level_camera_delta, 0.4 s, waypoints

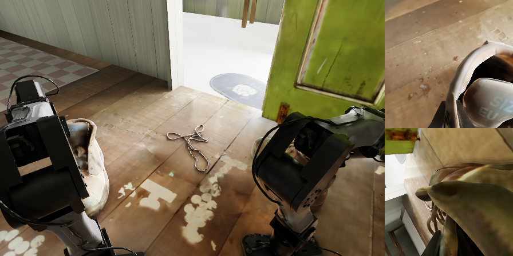R 344 470 500, -19 72 66, 13 69 -71, 20. L -430 455 544, -38 74 56, 85 4 53, 12. Camera 639, 0 61 79, 100 0 0

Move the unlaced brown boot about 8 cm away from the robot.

R500463500502500501480 L500464499500499500488
